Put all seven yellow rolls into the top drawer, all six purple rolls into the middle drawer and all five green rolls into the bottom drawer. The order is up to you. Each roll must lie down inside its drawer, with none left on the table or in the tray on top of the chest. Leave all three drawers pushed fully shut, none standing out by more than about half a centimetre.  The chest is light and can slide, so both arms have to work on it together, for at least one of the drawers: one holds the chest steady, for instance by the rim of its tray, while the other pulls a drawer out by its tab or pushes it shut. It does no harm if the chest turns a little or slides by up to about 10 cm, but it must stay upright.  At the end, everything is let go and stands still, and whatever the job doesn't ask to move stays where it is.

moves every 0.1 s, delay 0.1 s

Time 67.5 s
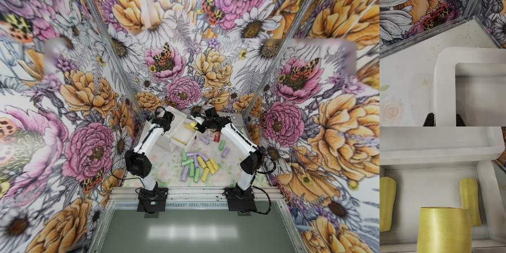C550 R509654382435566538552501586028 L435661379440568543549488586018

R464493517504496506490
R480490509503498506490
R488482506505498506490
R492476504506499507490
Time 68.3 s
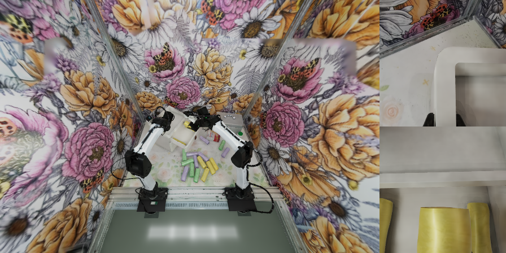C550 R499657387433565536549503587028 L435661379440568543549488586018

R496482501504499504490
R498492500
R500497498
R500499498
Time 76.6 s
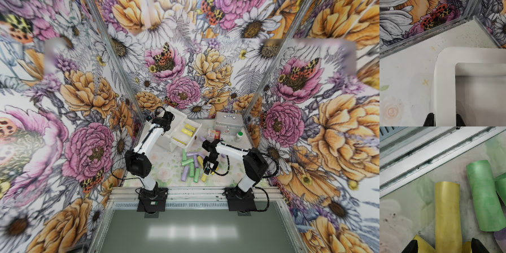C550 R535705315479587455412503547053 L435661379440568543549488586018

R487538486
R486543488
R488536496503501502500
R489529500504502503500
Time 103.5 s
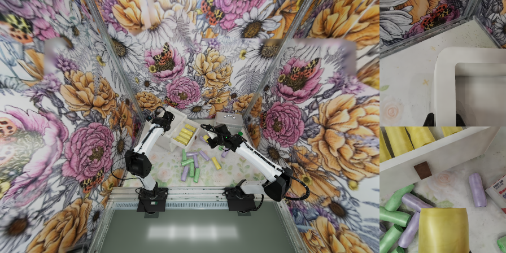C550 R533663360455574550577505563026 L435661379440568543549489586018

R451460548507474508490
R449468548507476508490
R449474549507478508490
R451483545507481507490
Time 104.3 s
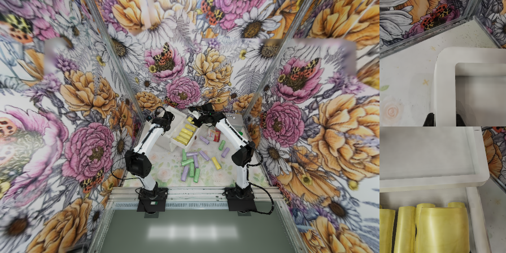C550 R505653393433563540553502585026 L435661379440568543549489586018

R489492505503493505490
R493485503504494505490
R495485503504495505490
R496489502503495505490
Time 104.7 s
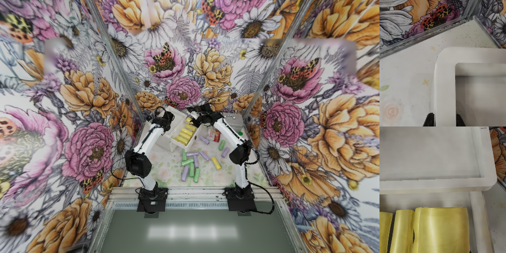C550 R503654394432563538550502586026 L435661379440568543549489586018

R496491502502496504490
R496492502502496504490
R497494502502498503490
R499498502
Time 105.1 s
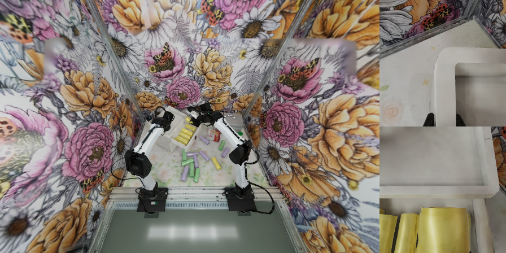C550 R501652394429560536547502588026 L435661379440568543549489586018

R501501502
R501502502
R502503501
R501504500
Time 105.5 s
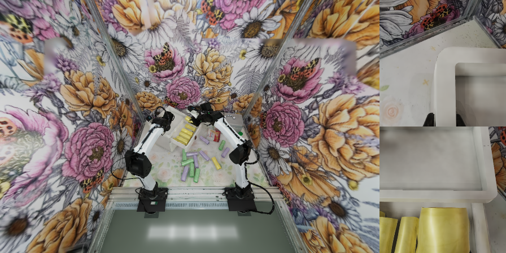C550 R501651394427558537546502589026 L435661379440568543549489586018

R501504500
R500504500
R501503499
hold
hold
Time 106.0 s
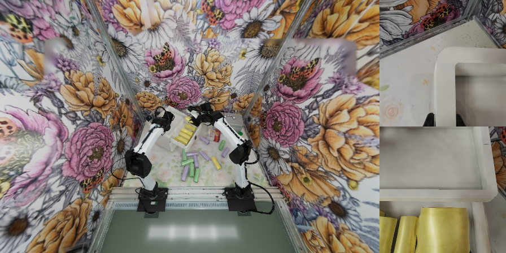C550 R501652394428559536546502589026 L435661379440568543549489586018

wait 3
R498514502498500496490
R496530503496500491490
R494542504494500488490
R495549504493501486490
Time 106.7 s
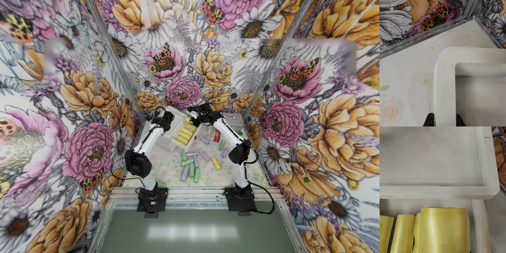C550 R501656396430562536547502588026 L435661379440568543549489586018

R495542499494500488490
R495530496496499490490
R495520497498499493490
R496516498498499494490
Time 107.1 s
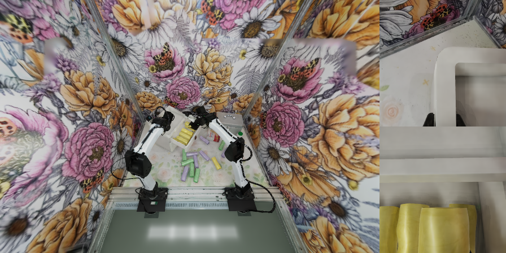C550 R500670397437571532548503588026 L435661379440568543549489586018

R496512497499499495490
R496508496499499496490
R496502495499499497520
R496498495500499498519
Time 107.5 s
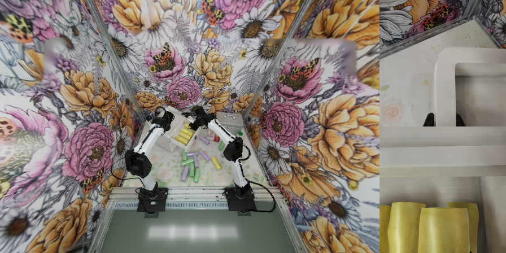C550 R500673397440574531549503587028 L435661379440568543549489586018

R496497496500499498515
R497498495
R501492493
R506488490
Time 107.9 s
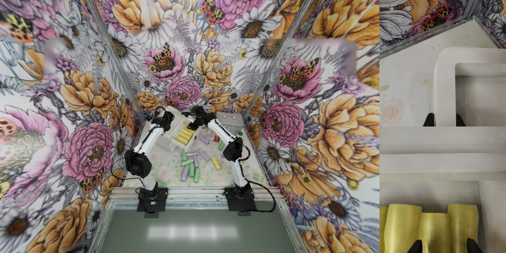C550 R500671398440573532549502587045 L435661379440568543549489586018

R512483487498499498500
R517475485
R523462482499499499518
R528448478501499500518
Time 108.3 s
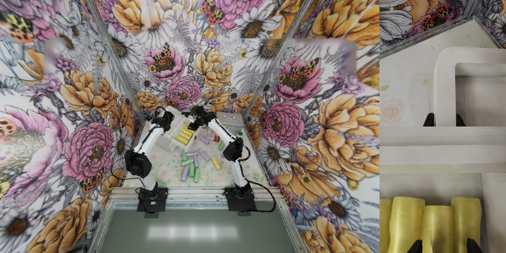C550 R501671396441575530548503587045 L435661379440568543549489586018

R539444468501503500510
R547449457499505499500
R552465448497508498500
R553480449497510497500
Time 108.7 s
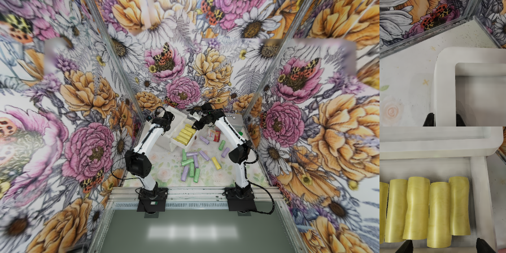C550 R513657388443576532551502586062 L435661379440568543549489586018

R553498450496513497500
R551505454497515497500
R550512455498517498500
R549515455500518498500
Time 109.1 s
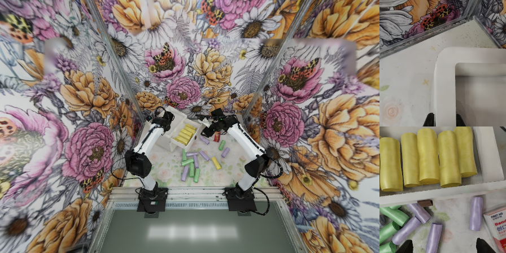C550 R530658370450580533560505580062 L435661379440568543549489586018

R548523455501520498500
R546528456501521498500
R543538458502522498500
R540544459502523499500
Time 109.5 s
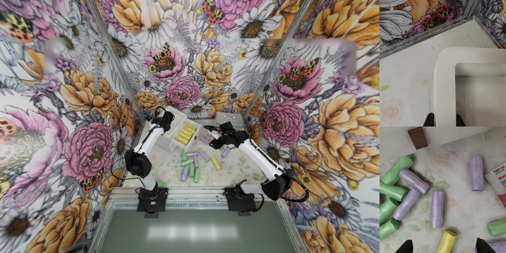C550 R545668353459583539573504568062 L435661379440568543549489586018

R535553462503523499500
R529558464503523499500
R521559473504521500500
R517557481505520500500
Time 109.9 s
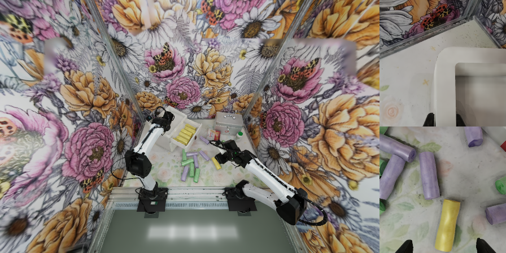C550 R557689336470584544585503553062 L435661379440568543549489586018

R510543494506517501500
R504532503506514502500
R500512510506511503500
R499501510506507503500
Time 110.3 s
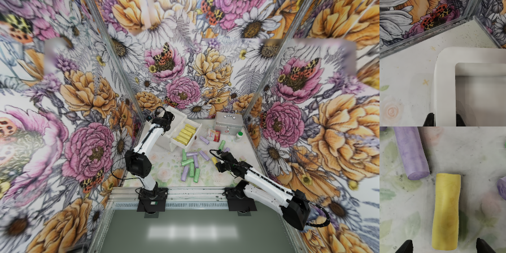C550 R561706330477585548591501541062 L435661379440568543549489586018

R499494508505505502500
R500496504503503500500
R501498502502502499500
R501498501
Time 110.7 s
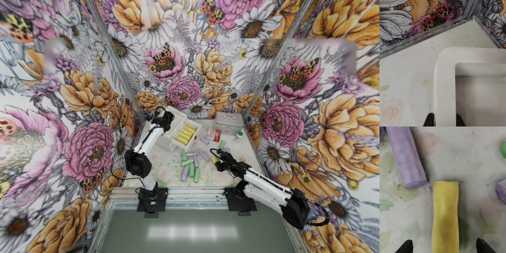C550 R560706333477583552593502537062 L435661379440568543549489586018

R502499501
hold
hold
hold
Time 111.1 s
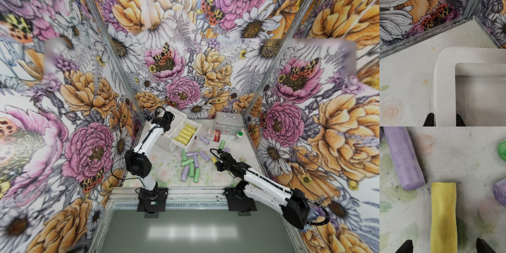C550 R560706333479582553593501536062 L435661379440568543549489586018

hold
hold
R496511508
R492524518500498501500
R491535521
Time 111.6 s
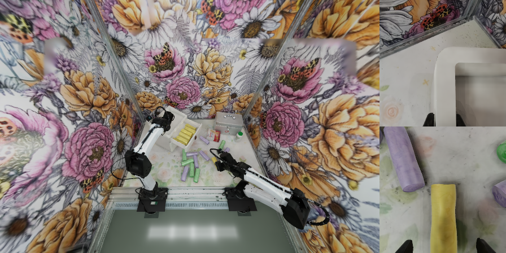C550 R560707334479582554593500536062 L435661379440568543549489586018

R491540520
R489528517503497504500
R487515518506497506500
R489509515506498506500
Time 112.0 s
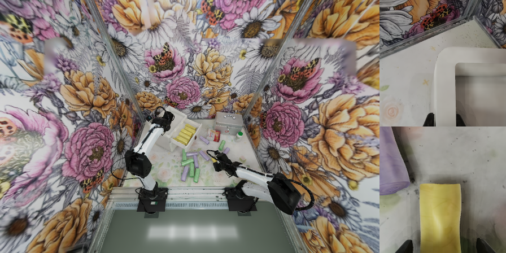C550 R559721337482585549593499536062 L435661379440568543549489586018

R492508511504498504500
R495505507502498503500
R496503505501498502500
R499503502500499502460
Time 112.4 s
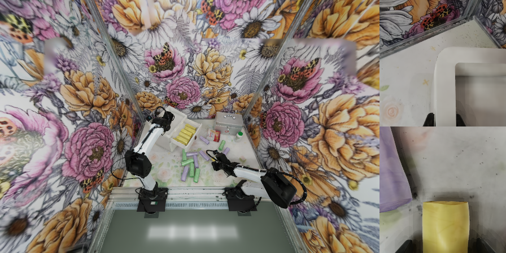C550 R557723340479582553593500537062 L435661379440568543549489586018

R500502500500499501460
R500501499499499501465
R501500499499499500483
R501497499499499501485
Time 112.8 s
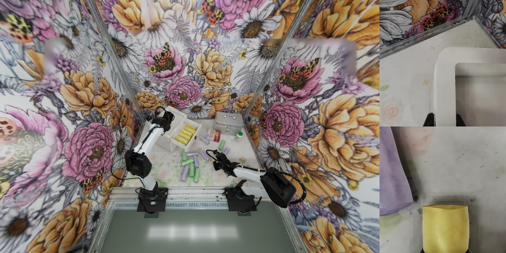C550 R557723340478582554593500537025 L435661379440568543549489586018

R500496499499499501485
R500485499499499500486
R500476499
R497459502499497501490
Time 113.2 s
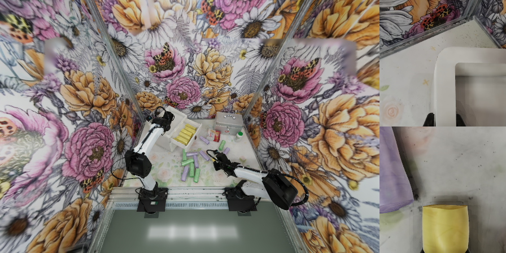C550 R557721340478582554593500537025 L435661379440568543549489586018

R495448503499495501490
R487438505498490501490
R480433505496486501490
R472432507496482501490
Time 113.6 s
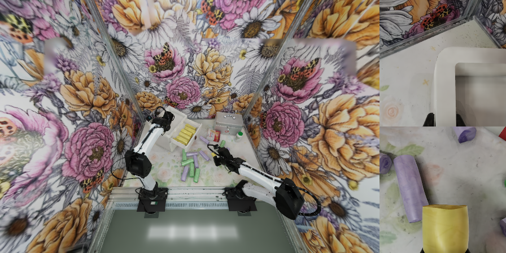C550 R554705343474578557592502540025 L435661379440568543549489586018

R467433508497480501490
R462439509497478501490
R458441511498477501490
R452442514500477503490
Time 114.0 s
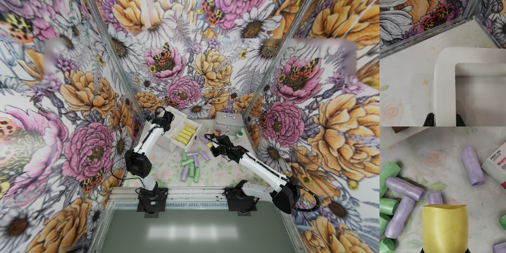C550 R542677351461575554583504555025 L435661379440568543549489586018

R447443515501476504490
R440448517503476505490
R436452519504476505490
R431462523505477505490
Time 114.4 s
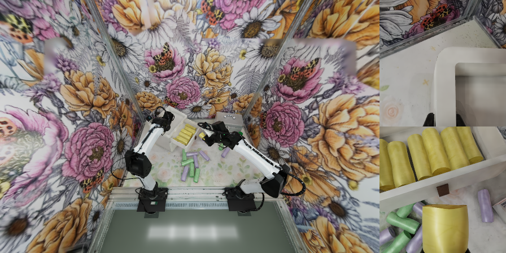C550 R525657360448570548571505570025 L435661379440568543549489586018

R427469526506478505490
R430485525505481505490
R434498524505483505490
R450510517504487504490
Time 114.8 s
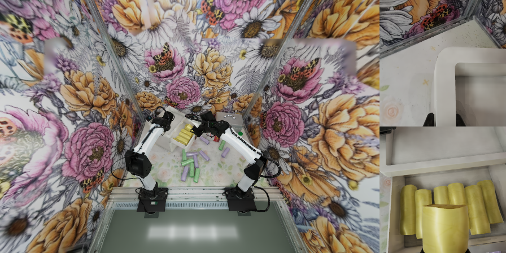C550 R503648370436565542557503582025 L435661379440568543549489586018

R462512513505489505490
R477504507504492505490
R485496504504494505490
R489497502503495504490
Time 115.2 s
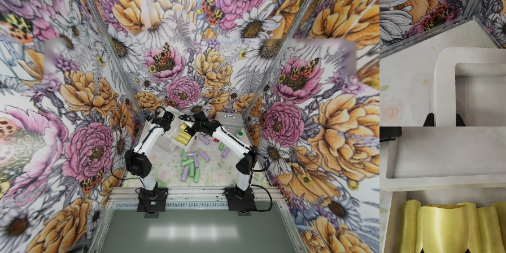C550 R493653374433563539551502586025 L435661379440568543549489586018

R491499501502495503490
R491500501501495502490
R492502500500496502490
R494502500500497501490
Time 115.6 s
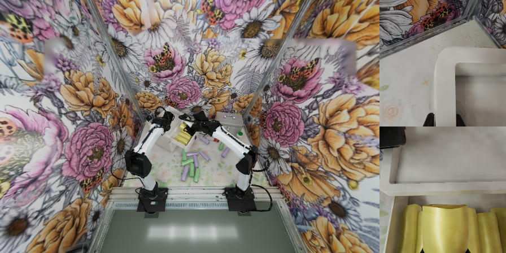C550 R492652374431561539550501587025 L435661379440568543549489586018

R496500501
R498499500
R499498500
hold
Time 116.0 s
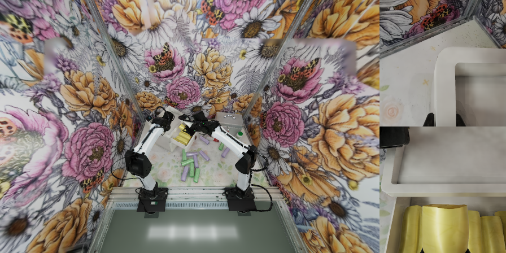C550 R491653374430561537548502588025 L435661379440568543549489586018

hold
hold
R498514502497500494490
R496530503494500488490
R496543502491500483490
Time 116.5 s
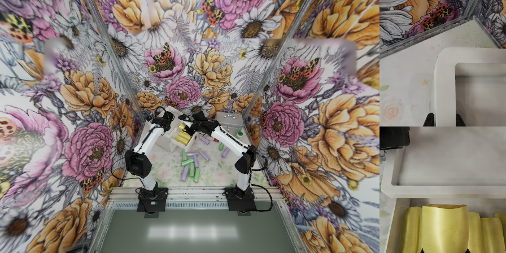C550 R490653375430561536547502588025 L435661379440568543549489586018

R501552499489500480490
R506546497490501481490
R508536497492501483490
R509526497494501486490
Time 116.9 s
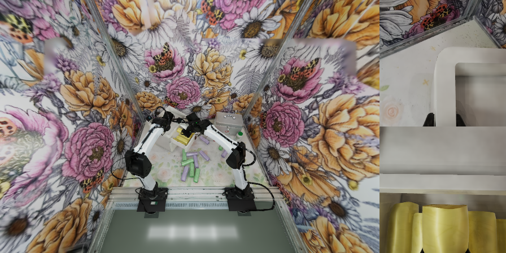C550 R486667376439574529546503589025 L435661379440568543549489586018

R508521497495501488490
R509517496496501491490
R509513496497501493490
R509507496498501494520
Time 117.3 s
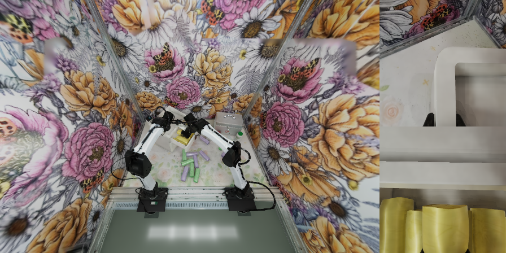C550 R486671376445579526546502589025 L435661379440568543549489586018

R508504496498501495520
R507502497498501495514
R507502497498501496500
R511498495499501497500
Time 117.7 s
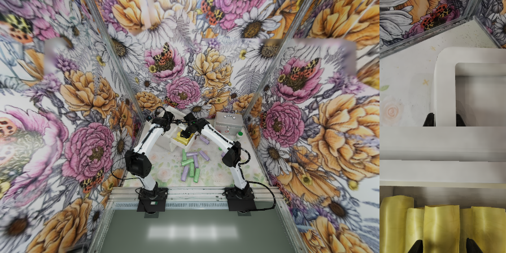C550 R487671376445579526546502589044 L435661379440568543549489586018

R517494492499501498500
R522486489500501499500
R526472487502501502500
R530454486505501506500
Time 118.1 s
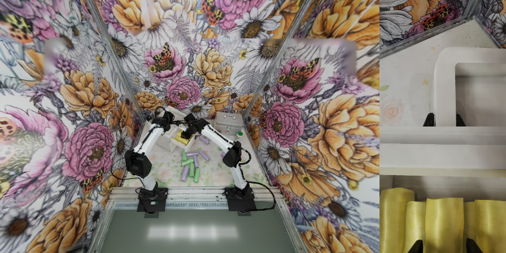C550 R489672374447581525545503589044 L435661379440568543549489586018

R533446485506501509500
R545444483507502513500
R555447481508501515500
R561461481508501516500
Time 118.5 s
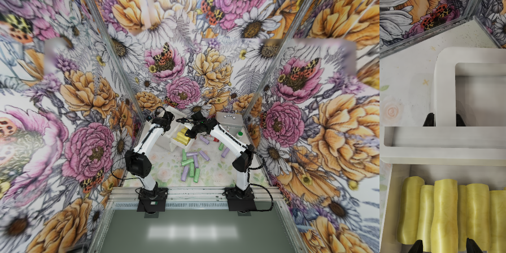C550 R496659370441575529545502589044 L435661379440568543549489586018

R559469484510500518500
R549491489510499518500
R540508494510498517500
R525524501511498517500
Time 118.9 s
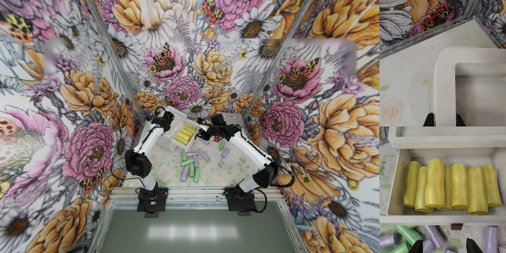C550 R518652363430562536548503588044 L435661379440568543549489586018

R514531507512498518500
R502532512513498518500
R495528517514498518500
R489516518514499517500
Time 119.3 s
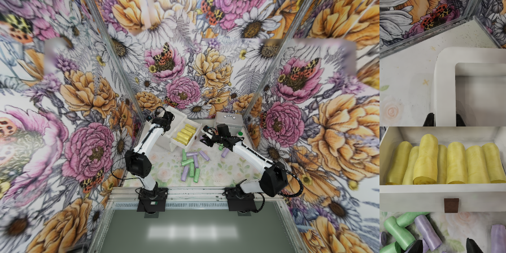C550 R524669364423551538547505588044 L435661379440568543549489586018

R486512519512500515500
R490502515508501511500
R495495509506501508500
R500490504504501506500
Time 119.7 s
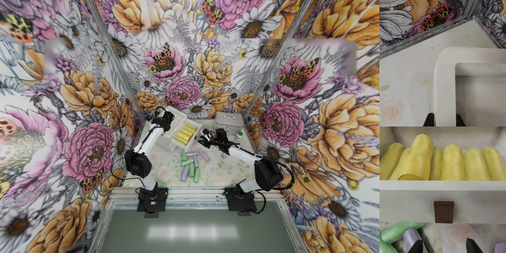C550 R521676368417538542546501589044 L435661379440568543549489586018

R502495501501501503500
R503501499
R504504498497501501500
R504504498
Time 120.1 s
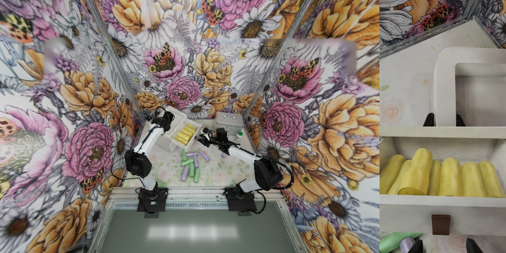C550 R520673369416534543545500589044 L435661379440568543549489586018

R503502498
R502499500
R502498500
R502498500
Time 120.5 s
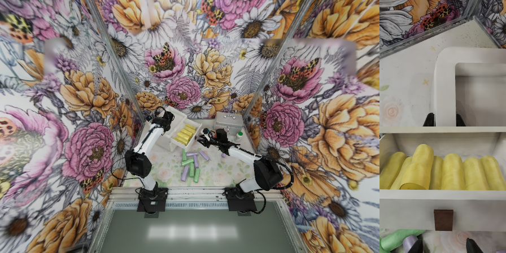C550 R520675369416534542545502589044 L435661379440568543549489586018

R501498500
R501498500
hold
hold
